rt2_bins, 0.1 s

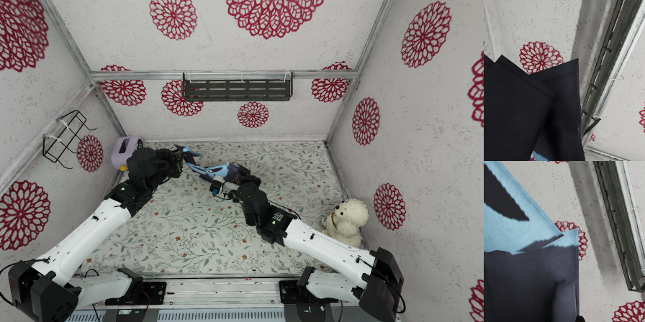R 302 -68 311, 96 22 -16, 22 -30 93, 12. L 383 143 334, 92 -33 -23, 28 13 95, 11. Camera -130 -67 875, 65 -1 -76, -1 -100 0

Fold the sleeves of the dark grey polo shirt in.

0 111 133 111 135 151 133 231 112 134 111 136 154 123 232
